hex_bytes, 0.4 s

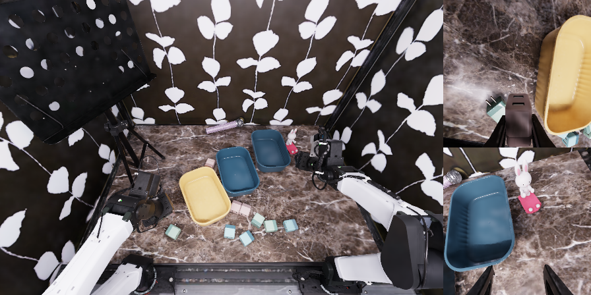R 350 639 466, -4 67 74, 98 18 -11, 55. L -193 671 256, 14 93 33, 83 -29 48, 28. Camera 789, 1 77 64, 100 -1 0

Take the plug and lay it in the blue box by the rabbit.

76A5D57D1B1A6EF94B6C5868A9B7EB4A577B855FFF
